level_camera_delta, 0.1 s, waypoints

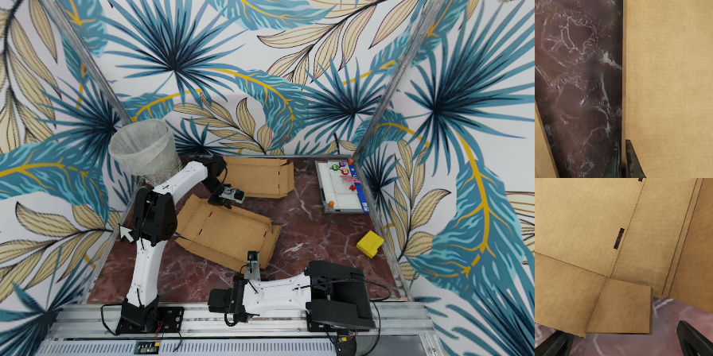R -27 769 154, 11 84 53, 99 -10 -4, 93. L -156 745 435, 38 90 -20, -35 -6 -94, 3. Camera 798, 1 78 62, 100 -1 0

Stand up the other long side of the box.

R508482526488494502501 L500500496499502500497
